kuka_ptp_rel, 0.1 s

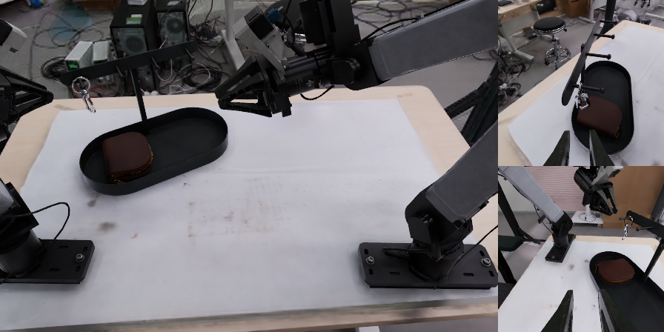R joints 37 78 38 11 -63 -24, 171 3 201, -21 95 -22, 98 21 -2, 26. L joints 46 58 40 -73 64 93, 198 297 184, 64 -63 -44, -71 -70 -4, 20. Camera -326 -36 550, 71 0 -71, 1 -100 1

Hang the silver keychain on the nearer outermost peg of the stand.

R: PTP_REL {A1 0.04, A2 0.03, A3 0.13, A4 -0.34, A5 0.01, A6 -0.16}
R: GRIP(24.8)
L: PTP_REL {A1 -1.13, A2 -0.46, A3 -0.35, A4 1.73, A5 -0.42, A6 -2.19}
L: GRIP(20.3)
